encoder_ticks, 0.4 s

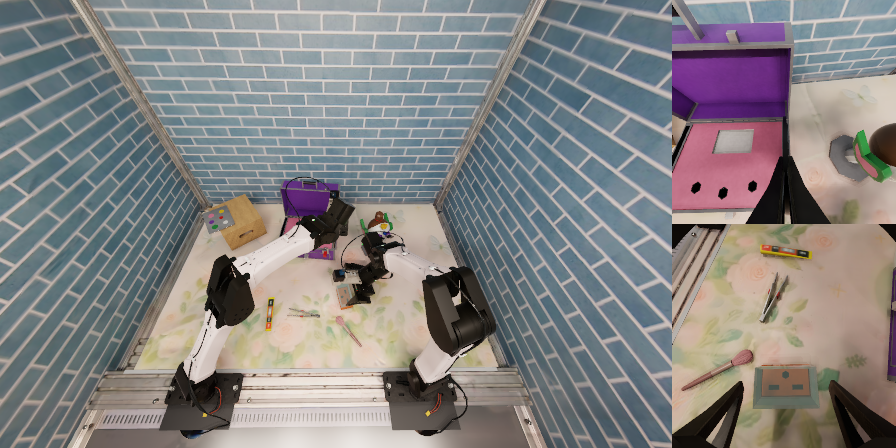R joints 19 100 61 -46 -39 -82, 261 -102 69, -14 62 -77, 98 21 -1, 90. L joints -45 132 123 -37 -30 -28, 481 -64 178, 78 -8 -62, -9 -100 1, 4. Camera -54 -58 801, 64 -1 -77, -1 -100 1
2266,3181,2744,1520,1605,1119,90,1531,3546,3443,1631,1705,1729,4

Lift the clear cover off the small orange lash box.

2271,3200,2711,1580,1606,1125,90,1531,3546,3444,1631,1705,1729,0
